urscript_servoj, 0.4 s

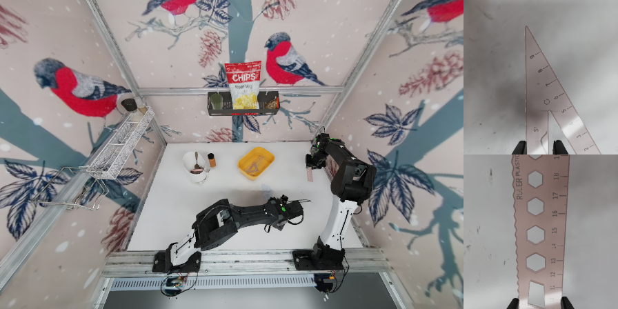R joints -14 129 110 -62 1 2, 459 -421 68, 14 -4 -99, -28 -96 0, 30. L joints -73 127 97 -48 -11 -35, 172 -137 37, 24 -13 -96, -61 -79 -4, 18. Camera -52 62 798, 65 0 -76, -1 -100 -1
servoj([-0.2395, 2.2445, 1.9117, -1.0774, 0.0203, 0.0377]) # right
rq_move(169) # right
servoj([-1.2781, 2.2240, 1.6998, -0.8398, -0.1990, -0.6047]) # left
rq_move(204) # left

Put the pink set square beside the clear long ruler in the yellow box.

rq_move(255) # right
servoj([-1.2780, 2.1745, 1.7305, -0.8535, -0.2002, -0.6109]) # left
rq_move(242) # left
